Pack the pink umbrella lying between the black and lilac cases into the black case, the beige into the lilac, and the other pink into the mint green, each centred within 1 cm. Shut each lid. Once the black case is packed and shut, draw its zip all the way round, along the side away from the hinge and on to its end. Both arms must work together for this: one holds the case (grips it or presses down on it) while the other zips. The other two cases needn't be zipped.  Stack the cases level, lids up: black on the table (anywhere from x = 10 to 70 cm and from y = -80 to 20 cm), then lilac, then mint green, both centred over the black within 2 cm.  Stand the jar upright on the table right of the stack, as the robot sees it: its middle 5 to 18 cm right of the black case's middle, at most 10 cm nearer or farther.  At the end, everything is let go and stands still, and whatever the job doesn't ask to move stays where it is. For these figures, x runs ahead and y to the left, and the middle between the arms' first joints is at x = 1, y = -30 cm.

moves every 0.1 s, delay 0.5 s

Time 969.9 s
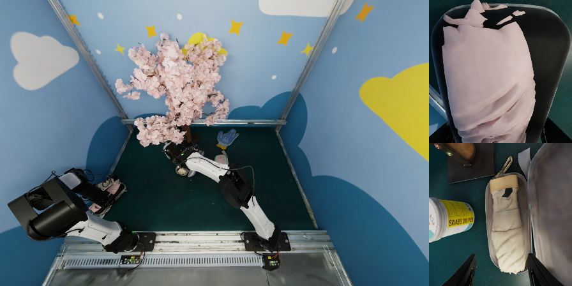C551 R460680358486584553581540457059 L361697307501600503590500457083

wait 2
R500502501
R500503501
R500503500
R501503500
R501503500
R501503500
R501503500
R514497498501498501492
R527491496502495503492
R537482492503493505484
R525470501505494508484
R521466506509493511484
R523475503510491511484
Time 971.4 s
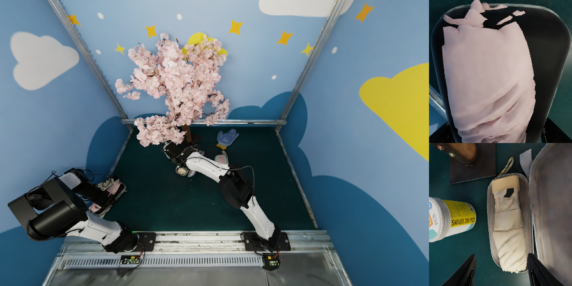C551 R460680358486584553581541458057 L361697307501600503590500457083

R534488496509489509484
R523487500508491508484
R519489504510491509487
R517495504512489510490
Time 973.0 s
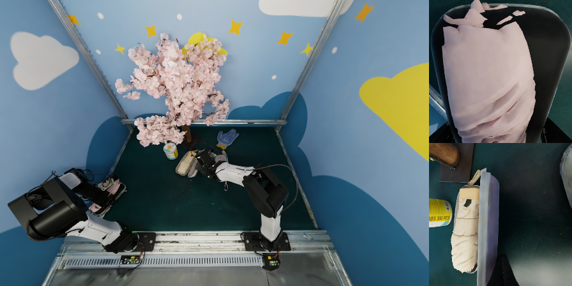C551 R482686355468577555583551477000 L361697307501600503590500457083

R481508507496503492500
R483511506496503491500
R484514506496504491500
R485517505495504490500
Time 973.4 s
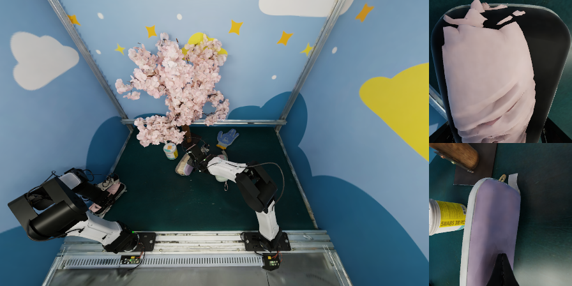C551 R473682360468577556583551478000 L361697307501600503590500457083

R487520505495504490500
R495518501496503491500
R499520499497503492500
R501520499497503493500
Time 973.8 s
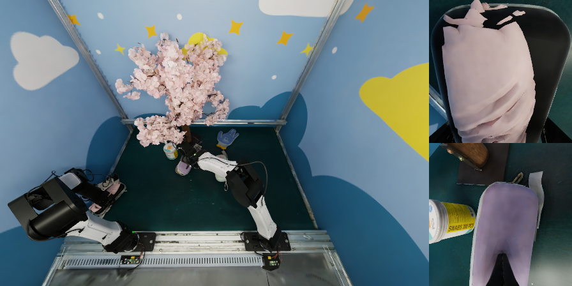C551 R464682364473579555586546476000 L361697307501600503590500457083

R499517501498502495500
R499518501499502496500
R500517500499502496500
R498516501499502496500
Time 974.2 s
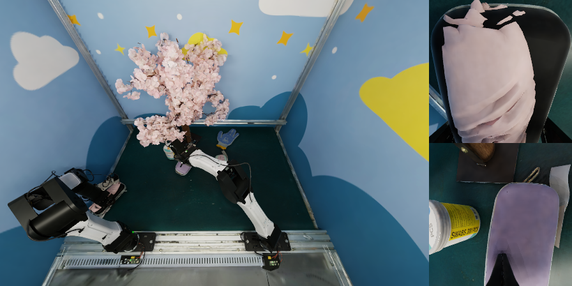C551 R458685367479582552588540473000 L361697307501600503590500457083

R499514501500502497500
R500514500500501497500
R502517499500501497500
R502518499499501497500
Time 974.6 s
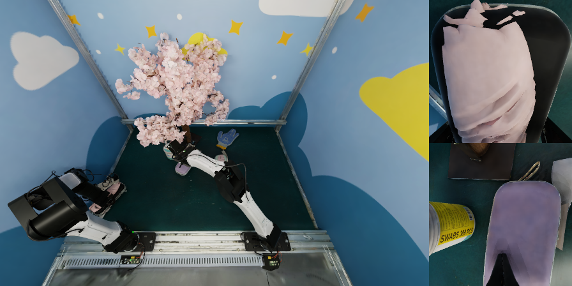C551 R457688367482584551589536472000 L361697307501600503590500457083

R502518499499501497500
R502518499
R502518499
R502518499
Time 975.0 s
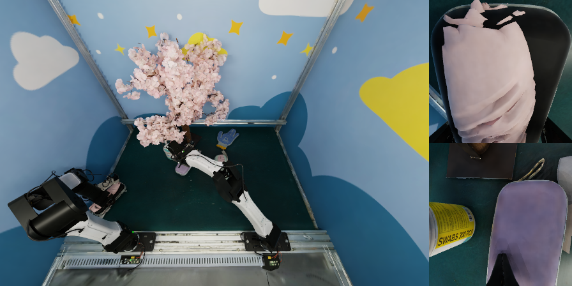C551 R456689368482584551589536471000 L361697307501600503590500457083

R502518499499501497500
R502517498
R503517497498501498500
R504517497498501498500
R504518496497501498500
R504517496497500497500
R505517495497500497500
R505517495497500497500
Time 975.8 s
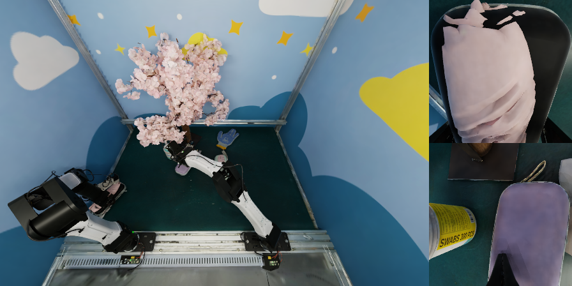C551 R455689368483583553589536472000 L361697307501600503590500457083

R505517495496500497500
R506517494496500496500
R506517494496500496500
R507503492496499496500
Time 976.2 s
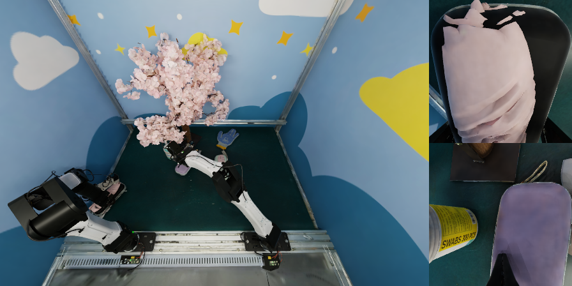C551 R455689369482583554588537471000 L361697307501600503590500457083

R508489490496499496500
R515487477495498497514
R521486466495497499507
R528486455495495500500
R521487463495495500500
R516485465497495503505
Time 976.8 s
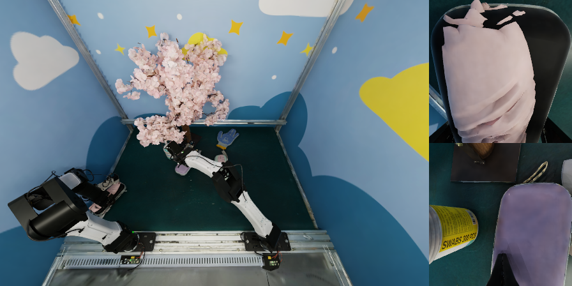C551 R455689369483582554588537471000 L361697307501600503590500457083

R514484464498494505506
R519483455497493505500
R510478467499494505500
R504468475502495509500
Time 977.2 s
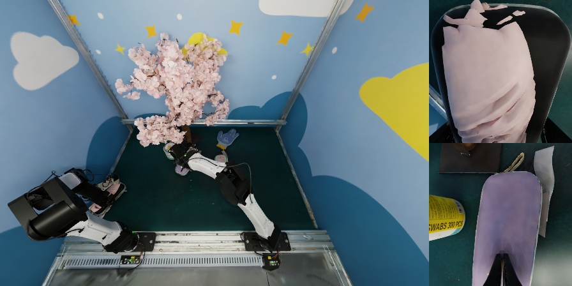C551 R462689361484585551589534471004 L361697307501600503590500457083

R503461477504495512500
R510461469504495512500
R503462478504496511500
R502464478504496512509
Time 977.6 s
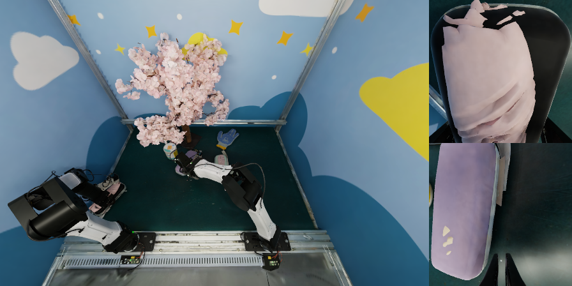C551 R470694347486589544592528472009 L361697307501600503590500457083

R504468476503496512509
R513471467502495511500
R505470476503496510500
R503469477503496511505
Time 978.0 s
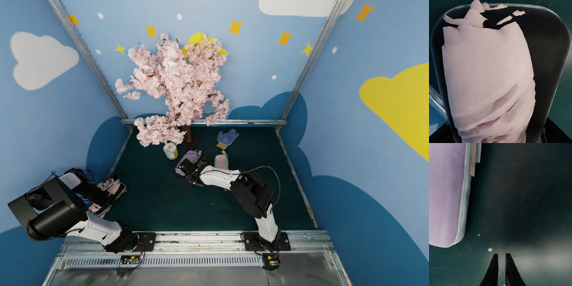C551 R476693337483590541593529475009 L361697307501600503590500457083

R505471475503496511505
R513475466501496510500
R507474475502497510500
R505474476502497510500
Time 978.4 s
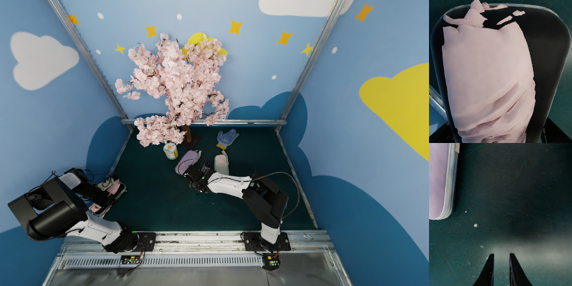C551 R482691327479590539593531479018 L361697307501600503590500457083

R508477473501497510500
R514479465500496510500
R509478474501497509500
R509479474500497509500
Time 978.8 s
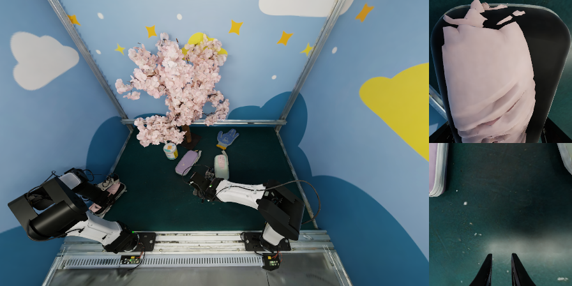C551 R487689317475589537593533482022 L361697307501600503590500457083

R512482471499497508500
R518485464499496507500
R514484471499497506500
R511485476499498506505
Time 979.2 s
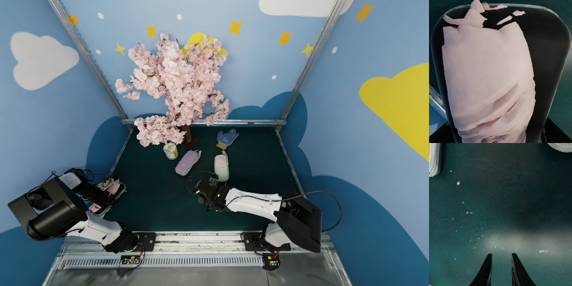C551 R492688308470589535592537485022 L361697307501600503590500457083

R510487481499499505505
R511489480499499505500
R510489483500499505500
R508489487500499505500
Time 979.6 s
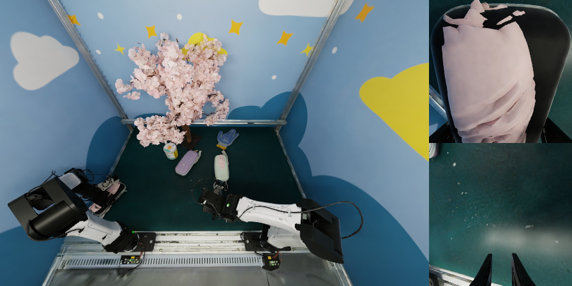C551 R496686298466588533591540488022 L361697307501600503590500457083

R507489490500500505500
R506489492501500504500
R505489492501500504500
R506490493501500504500
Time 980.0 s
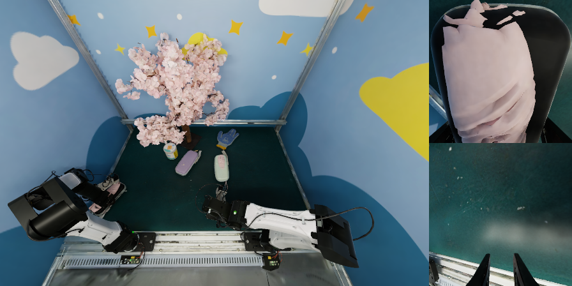C551 R500685291464588530591541490027 L361697307501600503590500457083

R506490494501500504500
R505490496502500504500
R503489498502500504500
R502490500502501504500
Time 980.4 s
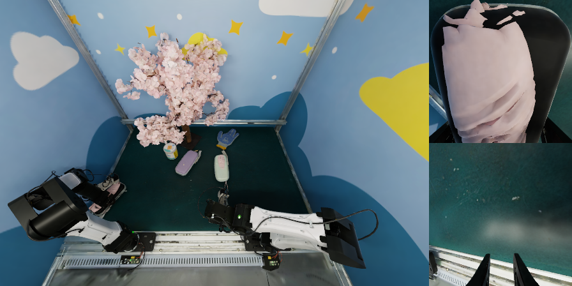C551 R502685288463588528591541490027 L361697307501600503590500457083

R501490502502501504500
R501490502502501505500
R501490502502501505500
R500491502502501504500
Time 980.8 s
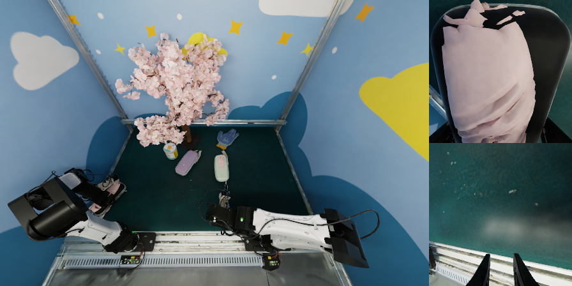C551 R503684285462589527591541491027 L361697307501600503590500457083

R500494502
R500498501
hold
hold
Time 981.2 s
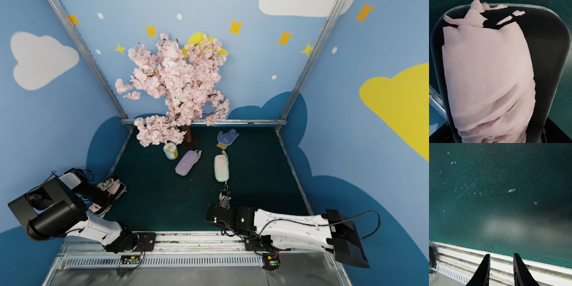C551 R503684285461588528590542491027 L361697307501600503590500457083

hold
L501495499
L501491499
L502479499
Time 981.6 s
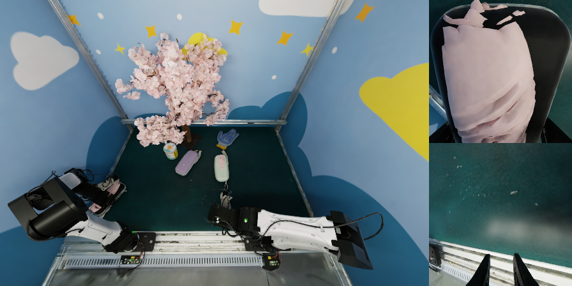C551 R503682285460587529589545491027 L361697307501600503590500457083

L502468500
L515466502501507500490
L525466508504513503490
L524470512507514505490
L530478511507515504490
L533485509507516503490
L537488510507517503490
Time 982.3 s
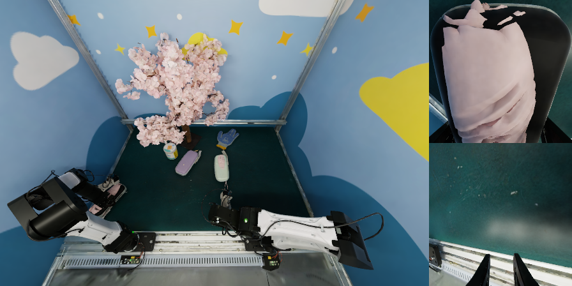C551 R503682286460587529589545491027 L364695305505600498591495458083

L539487512508519503490
L538487514509518503490
L538488514509517502490
L539489514509516502490
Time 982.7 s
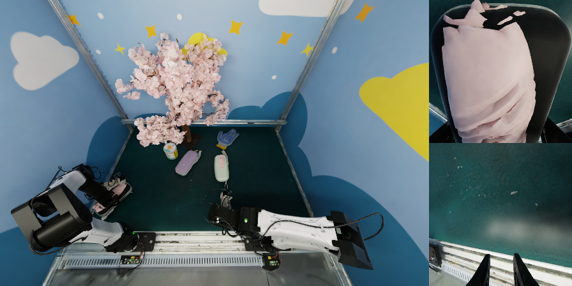C551 R503682286460587529589545491027 L374690305504600497585495447083

L540489514509515501490
L541489514509515500490
L542489514509514500490
L543489515509514499490
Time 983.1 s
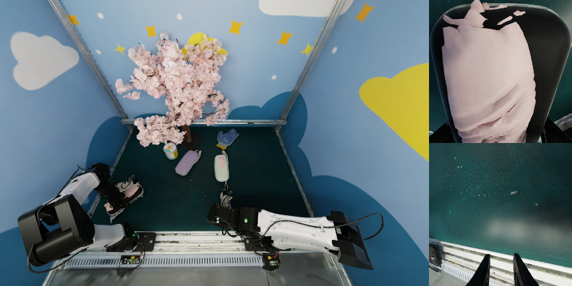C551 R503682286460587529589545491027 L388690305503600497572495430083

L544489515510514499490
L544489515510513498490
L545490516510513497490
L546490518510513497490
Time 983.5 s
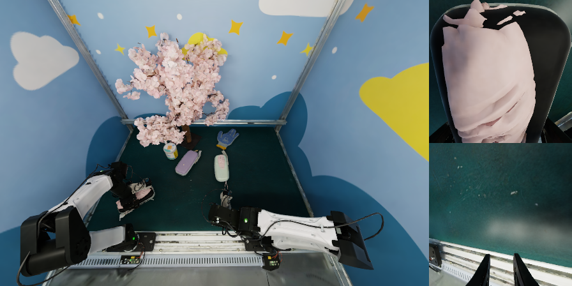C551 R503682285460587529589545491027 L402691305502600497556496417083

L548490519510514496490
L550490521510514495490
L552487525511514494490
L554485528512514493490
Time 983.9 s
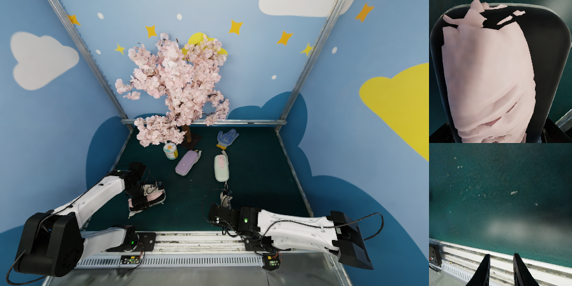C551 R503682285460587529589545491027 L416691304501600497540497408083

L557485527512514492490
L558486525511515492490
L559486524511515492490
L560485523510515491490
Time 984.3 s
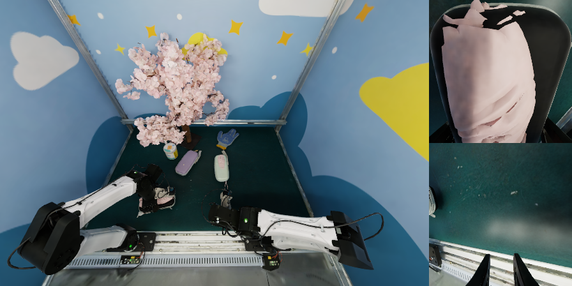C551 R503682285460587529589545491027 L429692303499600495523496403083

L561485523510516490490
L562485522509516490490
L563485520508517490490
L564484519508518489490
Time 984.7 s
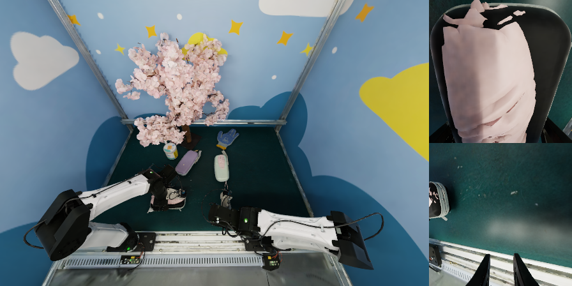C551 R503682285460587529589545491027 L443693304499600497505497400083

L558487517507516490490
L551491516505514491490
L538495514504510493490
L528497513503507494490
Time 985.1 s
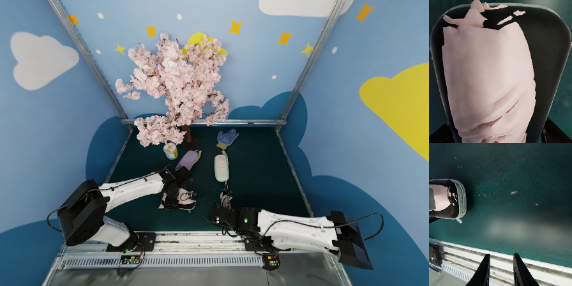C551 R503682286460587529589545491027 L457693306500600498489498401083

L523495512503505494490
L520497511502504494490
L519500509501503495490
L517502508501503496490
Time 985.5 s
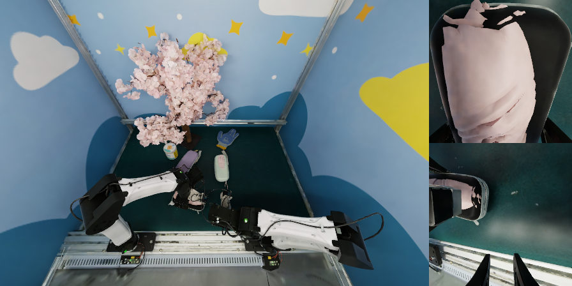C551 R503682286459587529589545491027 L469695307500600498476498403083

L515502508501503496490
L514501507502503496490
L513501507502503496514
L513501507502503496509
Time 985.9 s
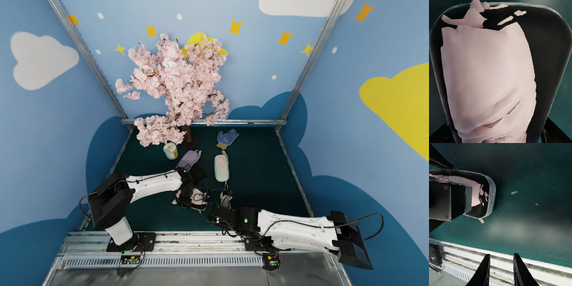C551 R503682286459587529589545491027 L471696308500600498474498404083

L513501507502503496508
L514496508503503494500
L514492508504502494500
L512491506503502495500
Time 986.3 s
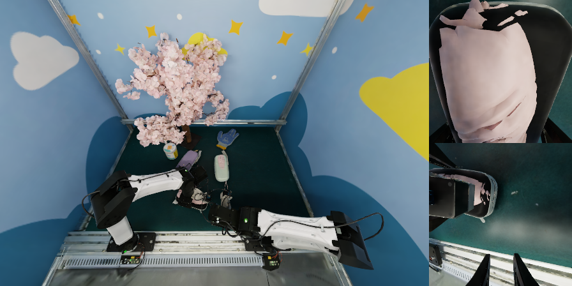C551 R503682286459587529589545491027 L472697309499600497474497404083

L511492505503501495500
L509493505502501496500
L502493505499500489500
L496492505497500483500
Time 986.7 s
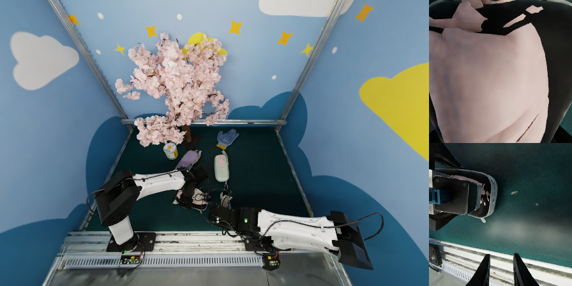C551 R503682286459587529589545491027 L472699309498600496473496404089

L490492504494499477500
L485495503493499476500
L487497501492501476500
L489498499492502475500
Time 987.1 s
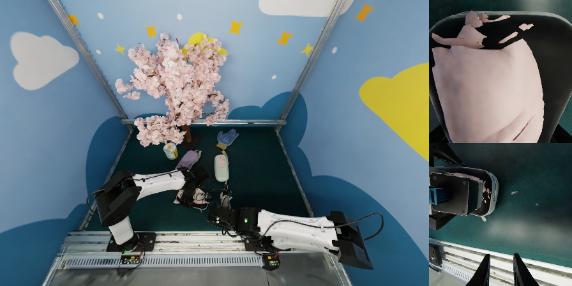C551 R503682286459587529589545491027 L474698310501600497471498404089

L490497499492503474500
L490496497491503473500
L495496495493504480500
L497496493494504481500
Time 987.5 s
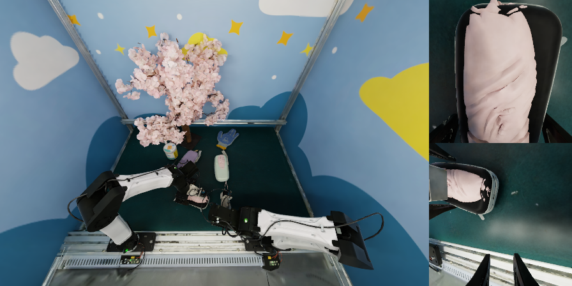C551 R503682286459587529589545491027 L471695312522597494473500404089

L497496492494503482500
L493497493493502482500
L492497494492501483500
L493499492492502483500
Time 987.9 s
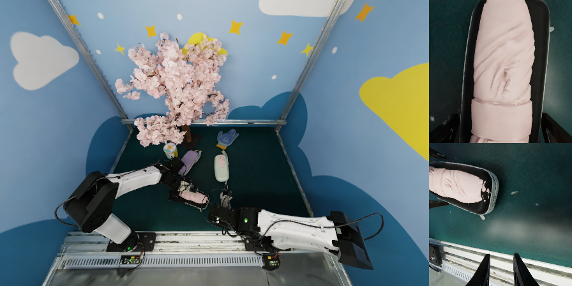C551 R503682286459587529589545491027 L466695314544589488474500403089

L492501489491502484500
L493503488490502486500
L495504486491501490500
L497504485492501494500
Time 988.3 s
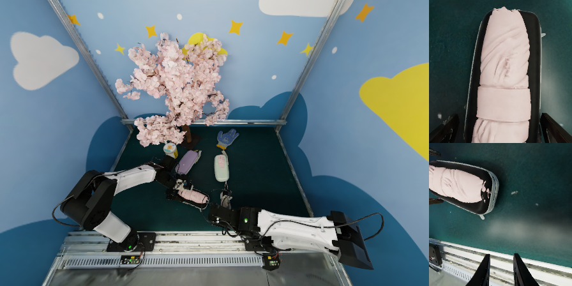C551 R503682286459587529589545491027 L465693316558580486472503404089

L498504485492501497500
L497505486492500498500
L497505486492499499500
L496505487492499499500
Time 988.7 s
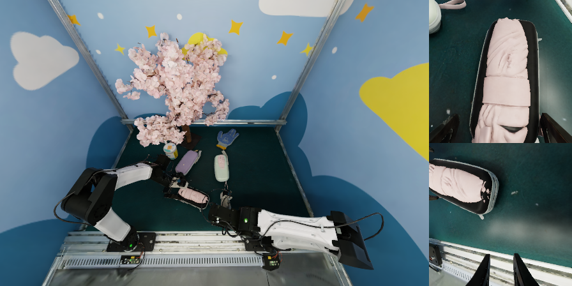C551 R503682286459587529589545491027 L463691318568571483471505404089

L497504491494499500500
L499502496497499500500
L499501498
L499501498
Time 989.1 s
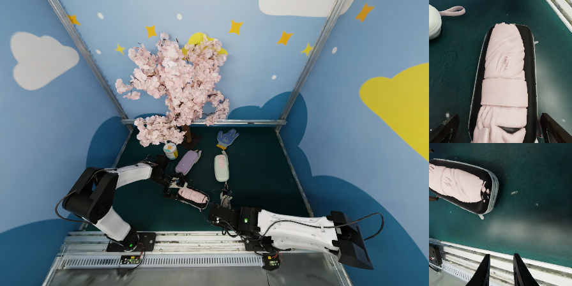C551 R503682286459587529589545491027 L463691317570569481470505405089

L499501498
L499501498
L499501498
hold
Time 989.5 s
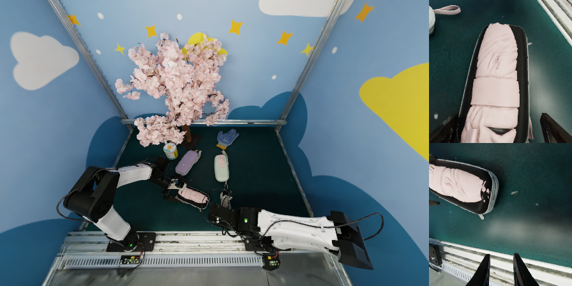C551 R503682286459587529589545491027 L462692314571567479470501404089

hold
hold
hold
L500504502500502501500
